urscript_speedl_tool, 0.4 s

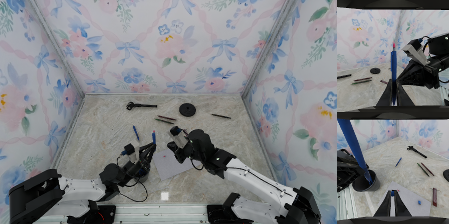R 17 679 360, -72 50 48, 58 7 81, 9. L -56 645 340, 68 -23 70, 67 -19 -71, 9. Camera 888, 1 78 63, 100 -1 0

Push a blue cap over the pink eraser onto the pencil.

speedl(in_tool([0.186, -0.016, -0.117, 0.07, -0.07, 0.12]), a=5) # right
rq_move(255) # right
speedl(in_tool([0.000, 0.000, 0.000, 0.00, 0.00, 0.00]), a=5) # left
rq_move(255) # left
